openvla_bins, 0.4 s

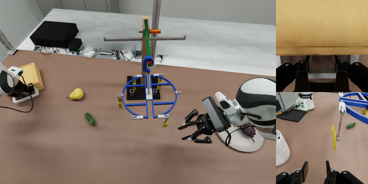R 185 170 615, -77 47 43, -18 -81 56, 40. L -717 21 980, -8 43 90, 87 -40 28, 44. Camera 839, 0 -57 -82

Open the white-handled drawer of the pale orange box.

117 119 137 127 135 141 116 128 128 127 128 128 128 128
